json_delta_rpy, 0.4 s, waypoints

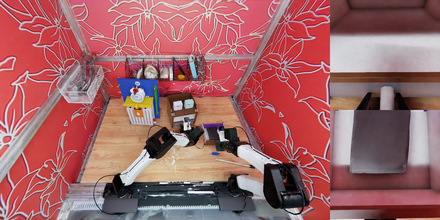R 258 -293 35, 50 2 -87, 5 -100 0, 12. L 428 -72 20, 92 20 -35, 20 -98 -3, 29. Camera -153 63 862, 66 0 -75, -1 -100 -1

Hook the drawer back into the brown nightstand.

{"right": {"position": {"x": -21.3, "y": 4.5, "z": 32.4}, "rotation": {"roll": 0.4, "pitch": 4.5, "yaw": -1.1}, "grip": 0.00}, "left": {"position": {"x": -30.5, "y": -6.7, "z": 12.9}, "rotation": {"roll": 0.2, "pitch": 1.3, "yaw": -3.4}, "grip": 0.32}}
